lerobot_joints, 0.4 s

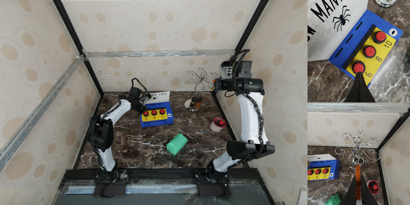R joints -6 92 121 -67 -7 -6, 405 -326 416, 78 4 -62, 5 -100 1, 9. L joints -20 106 86 -42 15 24, 415 111 157, 36 -39 -85, -74 -67 -1, 0. Camera -135 40 883, 65 1 -76, 0 -100 -1
{"right_j1.pos": -6.0, "right_j2.pos": 91.6, "right_j3.pos": 120.9, "right_j4.pos": -67.5, "right_j5.pos": -6.6, "right_j6.pos": -5.8, "right_grip.pos": 9, "left_j1.pos": -19.8, "left_j2.pos": 105.6, "left_j3.pos": 86.2, "left_j4.pos": -41.6, "left_j5.pos": 14.6, "left_j6.pos": 24.3, "left_grip.pos": 0}

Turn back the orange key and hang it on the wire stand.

{"right_j1.pos": -3.7, "right_j2.pos": 98.6, "right_j3.pos": 127.1, "right_j4.pos": -67.4, "right_j5.pos": -4.2, "right_j6.pos": -4.7, "right_grip.pos": 0, "left_j1.pos": -19.8, "left_j2.pos": 105.7, "left_j3.pos": 86.0, "left_j4.pos": -41.6, "left_j5.pos": 14.8, "left_j6.pos": 24.3, "left_grip.pos": 0}
